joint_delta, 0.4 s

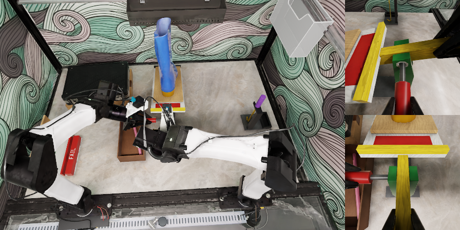R joints 70 92 73 -53 43 64, 222 -22 184, 72 -2 -69, -3 -100 0, 16. L joints -20 91 58 -28 57 55, 279 54 168, -3 -89 -46, -100 2 1, 18. Camera -124 -23 853, 52 -2 -85, -5 -100 -1

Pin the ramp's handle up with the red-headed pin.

R500500500500500500484 L473504501537486458482
